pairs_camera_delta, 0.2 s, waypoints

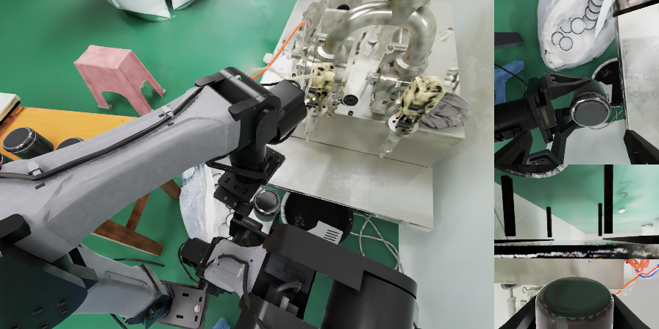R 45 113 570, 46 -57 68, -88 -39 28, 62. L 10 52 475, 6 50 86, 57 -73 38, 91. Camera 582, -8 -49 -87

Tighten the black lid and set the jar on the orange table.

R: position x=-8 y=+3 z=-1 rotation rx=+0.4 ry=+1.2 rz=-1.4 grip=-16 | L: position x=+16 y=+12 z=+16 rotation rx=+0.3 ry=-1.1 rz=-2.7 grip=+1
